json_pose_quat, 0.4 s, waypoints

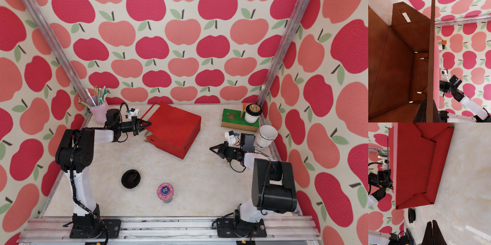R 331 -211 96, 47 78 -42, -3 -46 -89, 0. L 469 117 134, 27 -95 -15, -8 -18 98, 3. Camera -139 -82 861, 65 1 -76, -1 -100 -2
{"right": {"position": [0.331, -0.211, 0.096], "rotation": [0.500, -0.832, 0.138, -0.197], "gripper": 0.000}, "left": {"position": [0.469, 0.117, 0.134], "rotation": [0.637, 0.758, 0.056, 0.131], "gripper": 0.003}}

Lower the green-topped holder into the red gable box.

{"right": {"position": [0.361, -0.232, 0.120], "rotation": [0.462, -0.842, 0.124, -0.248], "gripper": 0.015}, "left": {"position": [0.470, 0.100, 0.164], "rotation": [0.592, 0.789, 0.015, 0.167], "gripper": 0.000}}
